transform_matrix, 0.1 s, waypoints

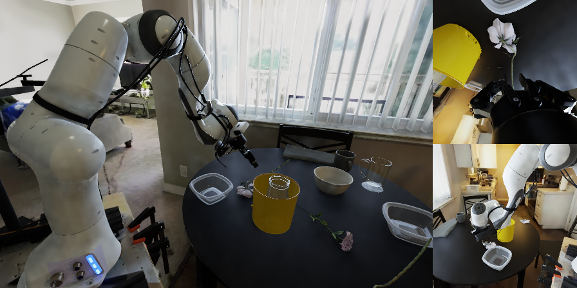R 676 97 132, 45 -40 -80, 43 88 -19, 40. Camera 59 -512 608, 51 76 -40, 83 -56 0
matrix: -0.782 0.431 0.450 0.676 0.259 0.881 -0.395 0.097 -0.567 -0.193 -0.801 0.132; gripper: 0.040

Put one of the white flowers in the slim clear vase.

matrix: -0.781 0.429 0.454 0.677 0.256 0.883 -0.395 0.095 -0.570 -0.192 -0.799 0.125
